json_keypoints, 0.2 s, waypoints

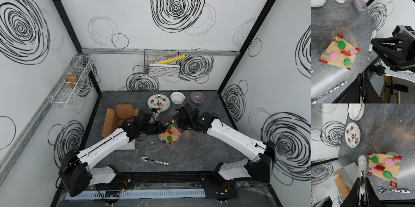R 282 -64 228, 59 26 -77, -60 -49 -63, 13. L 223 10 222, 26 -78 -57, -25 -63 74, 7. Camera -138 82 884, 64 -3 -77, -2 -100 2
{"right": {"points": [210.8, -94.6, 319.8, 291.4, -56.0, 238.1, 271.7, -72.0, 217.6]}, "left": {"points": [192.1, 103.6, 290.7, 220.0, 1.8, 231.9, 226.7, 19.0, 211.7]}}

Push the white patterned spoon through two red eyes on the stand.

{"right": {"points": [209.9, -94.9, 319.8, 298.4, -48.8, 246.6, 262.2, -78.7, 208.8]}, "left": {"points": [191.3, 103.8, 291.4, 219.7, 4.1, 230.2, 224.9, 16.6, 215.5]}}
